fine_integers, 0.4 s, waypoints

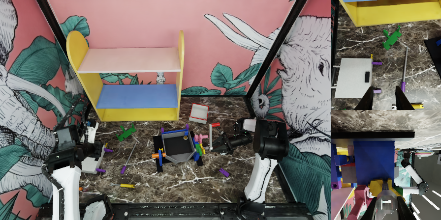R 277 -204 104, -16 95 -27, -99 -16 2, 27. L 238 335 222, 64 -7 -77, -11 -99 1, 31. Camera -112 36 878, 64 0 -77, -1 -100 0
27657,-20383,10409,-15412,13295,11861,2673,23796,33488,22159,29109,-1533,10552,3058

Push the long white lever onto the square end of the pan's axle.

27940,-20321,10610,-15219,13074,11617,0,23794,33487,22155,29129,-1523,10531,3031
